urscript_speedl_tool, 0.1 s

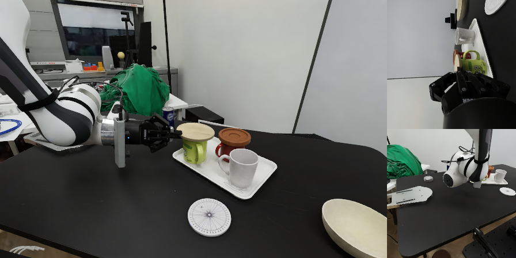R -41 277 535, 98 10 15, -10 99 -2, 10. Camera 392, 1 43 90, 100 -3 0

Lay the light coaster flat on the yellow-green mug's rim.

speedl(in_tool([-0.003, 0.009, 0.000, 0.00, 0.00, 0.00]), a=5)
rq_move(174)
